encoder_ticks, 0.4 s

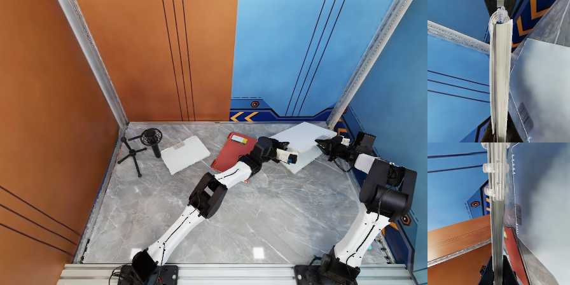R joints -26 119 76 3 -54 65, 512 -395 127, 76 54 -37, -38 -10 -92, 9. L joints -45 166 141 18 14 69, 511 -257 111, 52 -84 -13, -39 -11 -92, 9. Camera -111 77 890, 63 0 -77, 0 -100 0
1756,3403,2916,2086,1429,2784,9,1537,3934,3651,2251,2204,2828,9

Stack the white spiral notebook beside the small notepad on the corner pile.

1753,3420,2906,2080,1432,2784,4,1537,3945,3644,2241,2211,2816,5
